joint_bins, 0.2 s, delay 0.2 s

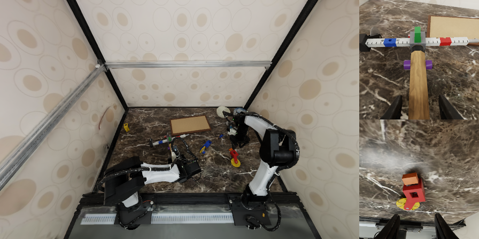R joints -2 112 84 -79 4 -14, 294 -322 79, -29 -5 -95, 21 -98 -2, 45. L joints -68 97 48 -32 -57 -79, 236 92 85, 81 22 -54, 27 -96 0, 50. Camera -55 64 799, 63 -1 -77, -1 -100 0

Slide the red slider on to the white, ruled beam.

122 132 132 125 121 147 118 128 128 128 128 128 128 134
